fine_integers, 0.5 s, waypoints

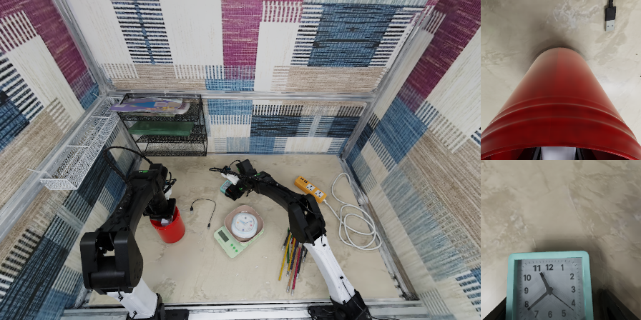R 515 61 14, 35 49 -80, 80 -60 -2, 77. L 307 313 126, -2 0 -100, 2 -100 0, 28. Camera -70 57 872, 67 -4 -74, -3 -100 2
51461,6138,1446,-24436,-12097,-8049,7733,30694,31301,12642,31367,367,-348,2825

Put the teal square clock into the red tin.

51628,6995,1896,-24196,-12148,-8386,6098,30962,31295,9759,31376,502,-211,2102
